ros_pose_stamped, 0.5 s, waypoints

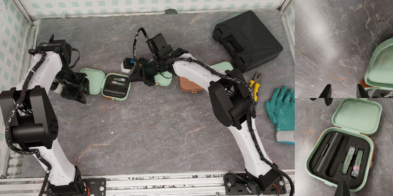R 393 114 43, -11 80 -59, 99 13 -1, 0. L 323 287 53, -18 -23 -96, 96 -26 -11, 35. Camera -20 47 880, 37 1 -93, -3 -100 -2
right_pose: {position: {x: 0.3926, y: 0.1142, z: 0.0429}, orientation: {x: -0.591, y: -0.667, z: -0.294, w: 0.344}}
right_gripper: {position: 0.0000}
left_pose: {position: {x: 0.3227, y: 0.2865, z: 0.0534}, orientation: {x: 0.783, y: 0.605, z: -0.140, w: 0.037}}
left_gripper: {position: 0.0347}

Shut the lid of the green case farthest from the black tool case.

right_pose: {position: {x: 0.3945, y: 0.1166, z: 0.0461}, orientation: {x: -0.586, y: -0.669, z: -0.301, w: 0.343}}
left_pose: {position: {x: 0.3519, y: 0.2853, z: 0.0531}, orientation: {x: 0.782, y: 0.612, z: -0.094, w: 0.077}}
left_gripper: {position: 0.0351}
